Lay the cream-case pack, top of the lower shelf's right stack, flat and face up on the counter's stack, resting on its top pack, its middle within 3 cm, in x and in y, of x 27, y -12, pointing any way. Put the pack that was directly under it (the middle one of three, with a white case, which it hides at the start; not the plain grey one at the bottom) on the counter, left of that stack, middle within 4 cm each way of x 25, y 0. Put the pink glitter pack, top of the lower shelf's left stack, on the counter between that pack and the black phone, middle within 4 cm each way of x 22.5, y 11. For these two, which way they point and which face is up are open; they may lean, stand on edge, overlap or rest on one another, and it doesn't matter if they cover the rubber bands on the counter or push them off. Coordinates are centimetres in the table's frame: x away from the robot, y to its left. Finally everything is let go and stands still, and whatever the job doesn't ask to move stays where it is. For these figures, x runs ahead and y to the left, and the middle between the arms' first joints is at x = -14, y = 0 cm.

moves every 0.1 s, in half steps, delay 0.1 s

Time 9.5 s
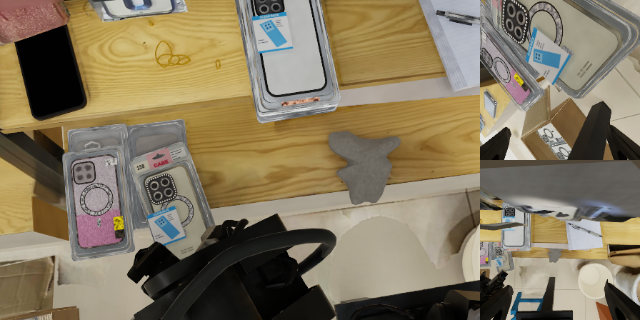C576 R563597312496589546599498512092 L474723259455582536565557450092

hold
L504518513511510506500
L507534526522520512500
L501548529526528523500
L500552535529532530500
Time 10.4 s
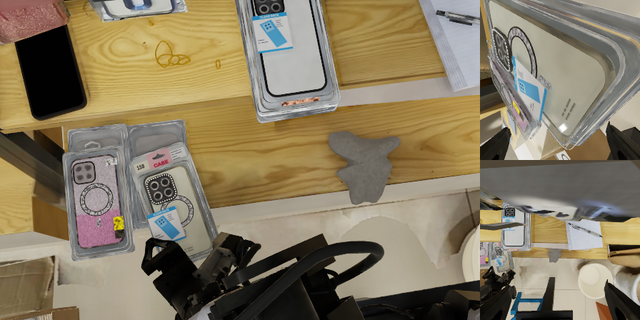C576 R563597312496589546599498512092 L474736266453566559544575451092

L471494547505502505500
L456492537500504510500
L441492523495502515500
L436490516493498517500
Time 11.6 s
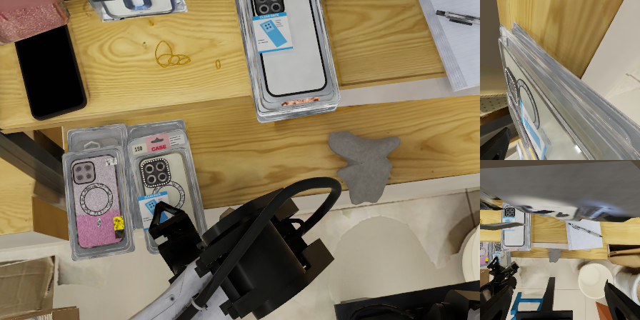C576 R563597312496589546599498512092 L478739280463558573531582451092

L548504523506526509500
L543506520504526509500
L521518516502516509500
L502530513498508510500
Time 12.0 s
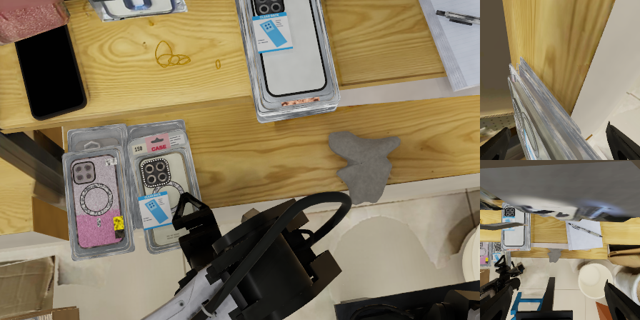C576 R563597312496589546599498512092 L486740284472554579524584451092

L493536507499502508500
L497532504
L513514494500500490500
L530504481496500479500
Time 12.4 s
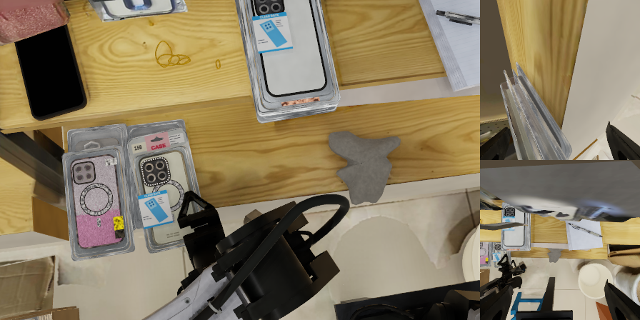C576 R563597312496589546599498512092 L485744285470550581519586453092

L538504462491504472500
L543504447488508467500
L540500440486510467500
L540498438484510466500
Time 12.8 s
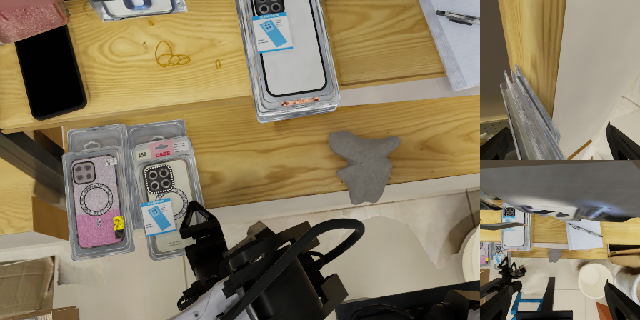C576 R563597312496589546599498512092 L488743278478553582523585452092

L533488455485504473500
L526476472488500477500
L520466479491494482500
L512460478494492487500
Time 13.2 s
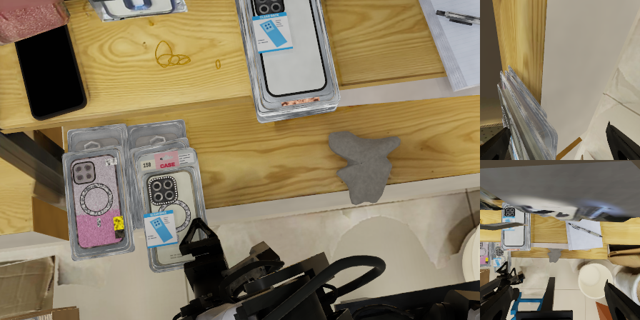C576 R563597312496589546599498512092 L490741272483558580525580446092

L487460473501480492495
L461462470507468497495
L460474474513462494492
L477486483521464484494
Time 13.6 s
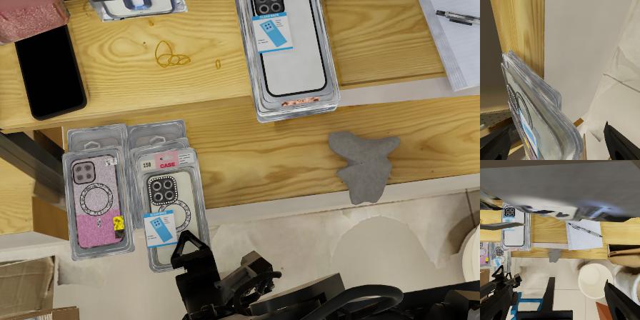C576 R563597312496589546599498512092 L481737265469557576519582446085

L509492498521474475500
L516496503517482475500
L506496503509488483500
L504496503506492491500
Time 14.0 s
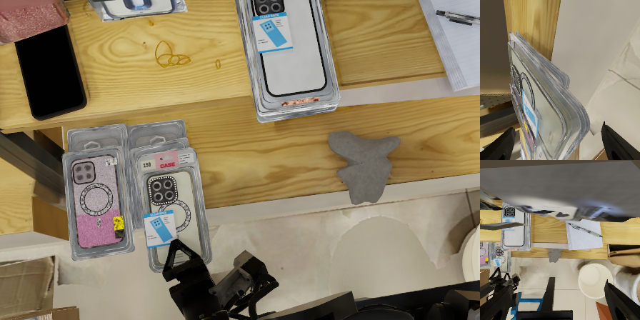C576 R563597312496589546599498512092 L482737265467554577531584455082

L502498502505494495500
L504498503503496494500
L504498503503496494500
hold
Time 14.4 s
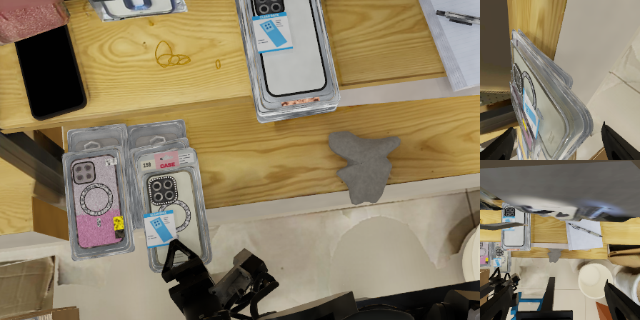C576 R563597312496589546599498512092 L482736265466554577533584457082

hold
hold
hold
L503500507501510506486
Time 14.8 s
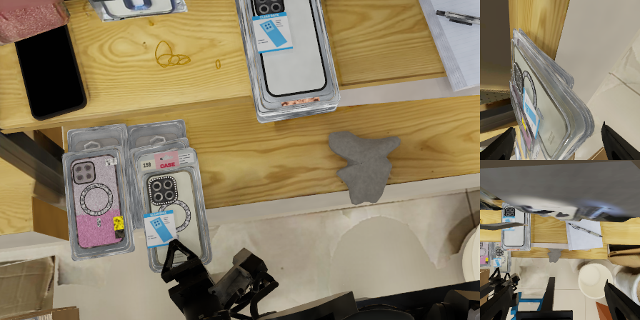C576 R563597312496589546599498512092 L482736265466553578534584457082

L504502513503520515486
L490502512501522525479
L468502508497522536485
L483494495497516526460
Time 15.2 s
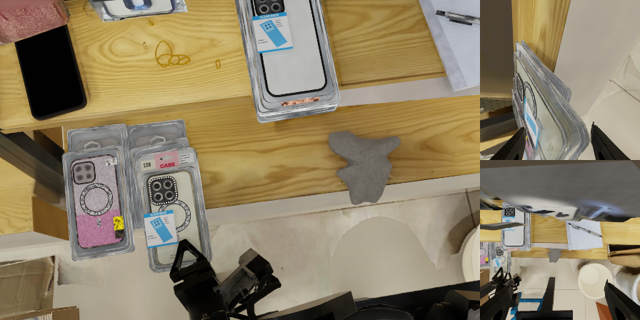C576 R563597312496589546599498512092 L484737267472551582529586457055

L499486486499510516460
L500456492498506510463
L511440496491502496475
L513414509485500491477
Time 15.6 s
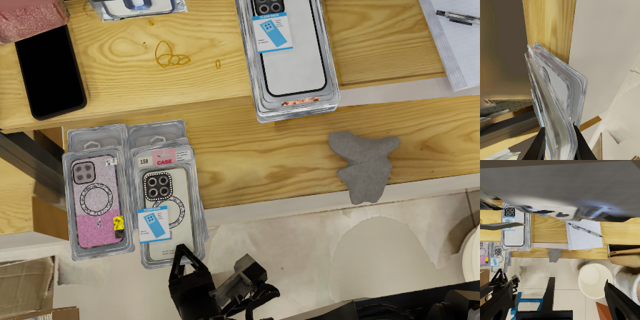C576 R563597312496589546599498512092 L481728268471541586515591462020

L511406518483502493480
L495410526483498495483
L485420528480498498486
L479442514483500505487
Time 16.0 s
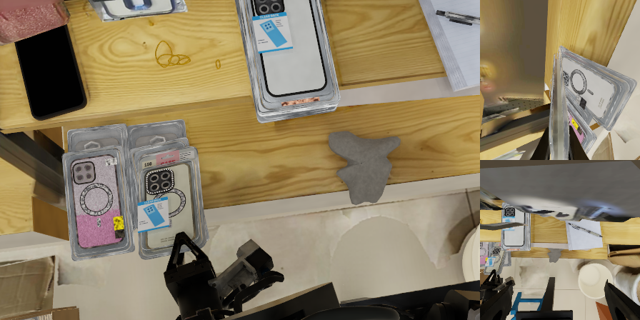C576 R563597312496589546599498512092 L482711272472546584524588460014

L479456502488504512487
L487480495490506510490
L491490496493504507490
L494498499495502505490
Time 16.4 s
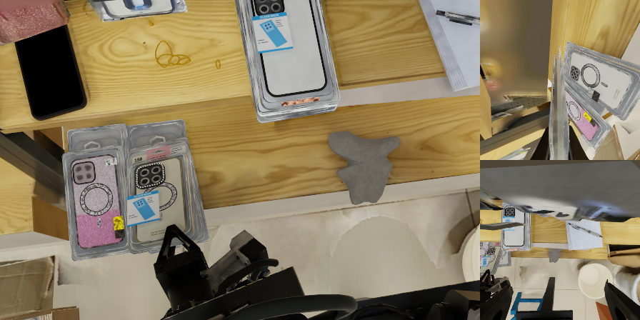C576 R563597312496589546599498512092 L480706273471548583520588457014

L498498500
L498496500
hold
hold
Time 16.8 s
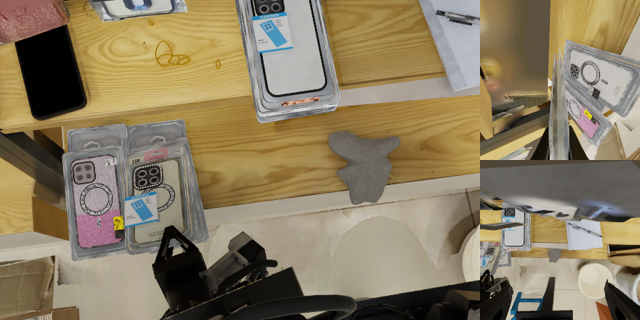C576 R563597312496589546599498512092 L480706272471548583519588456014

hold
L496500499
L496500499
hold
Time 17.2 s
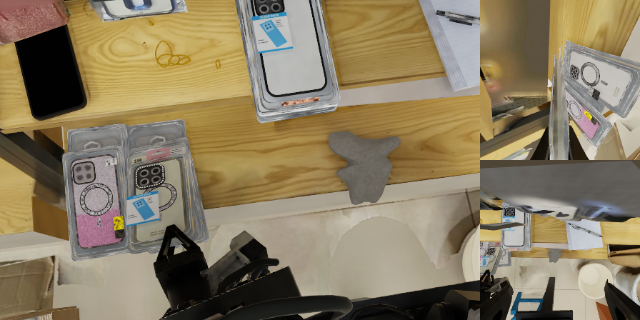C576 R563597312496589546599498512092 L480705273471549582519587455014

hold
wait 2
L489486482492498511490
L480472464484496519490
L530446471484494501490
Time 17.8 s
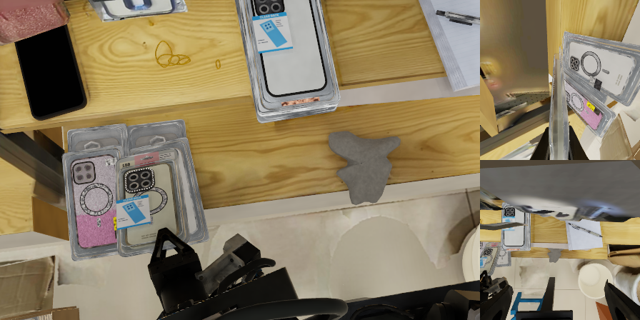C576 R563597312496589546599498512092 L475704270465550579510586450014

L586430486486490477490
L607398494493490462490
L598376490497492463490
L568356484507500473490
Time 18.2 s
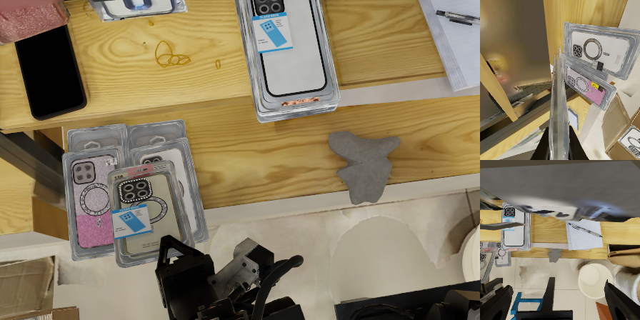C576 R563597312496589546599498512092 L482685266461557572510581442014

L554346484518508479490
L559338499529512477490
L572332516538514473490
L584346551539516489490
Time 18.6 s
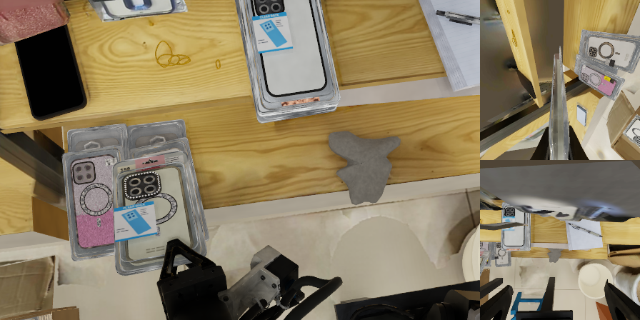C576 R563597312496589546599498512092 L488659265468554578512584447014

L584362575537518511490
L604406607535514517490
L622444631535508517490
L625486634528504522490
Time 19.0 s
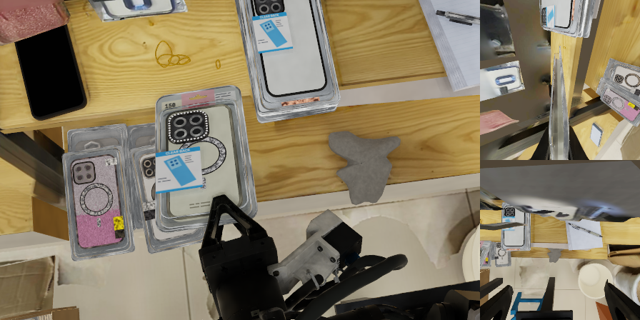C576 R563597312496589546599498512092 L506643280476540588517591463014

L615510626521504530490
L601524621517502528490
L593526619516500523490
L568524604513496519490
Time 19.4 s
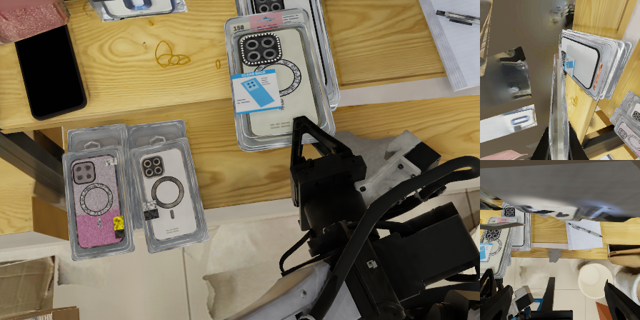C576 R563597312496589546599498512092 L524648301474529592514595473014

L548524591512496514490
L520532565506496513490
L503542547499498516490
L499532526497498514514
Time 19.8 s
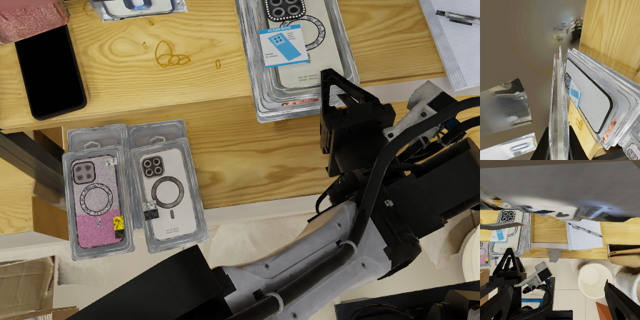C576 R563597312496589546599498512092 L528653313471525592510597477014

L505518515500500508507
L510536502482502499514
L509558496464502495507
L514566499458500484515
